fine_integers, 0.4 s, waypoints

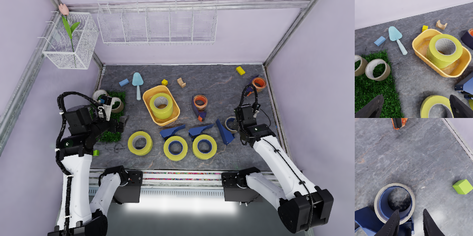R 267 -309 120, 48 -31 -82, -50 -87 4, 31. L 266 288 233, 71 -25 -65, -33 -95 0, 91. Camera 0 0 851, 38 3 -93, 2 -100 -3
26748,-30853,11953,27399,-7171,8403,3115,26555,28849,23283,26983,-4490,12338,9066

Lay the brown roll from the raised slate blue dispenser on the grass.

27287,-29517,11868,28285,-5718,7290,2348,26580,28856,23311,26981,-4492,12350,9153
